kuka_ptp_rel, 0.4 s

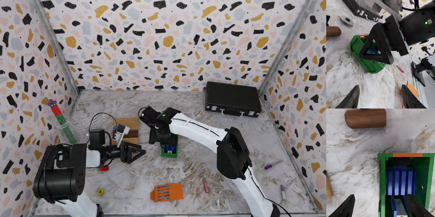R joints 52 134 120 -65 14 57, 348 56 80, 31 -2 -95, -12 -99 -1, 75. L joints 3 95 29 21 73 1, 288 155 98, 26 -95 -18, -68 -31 66, 64. Camera -136 88 848, 66 -4 -75, -2 -100 3

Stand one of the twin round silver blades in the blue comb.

R: PTP_REL {A1 -6.34, A2 0.49, A3 10.65, A4 -5.02, A5 -4.27, A6 -15.82}
R: GRIP(81.7)
L: GRIP(65.0)
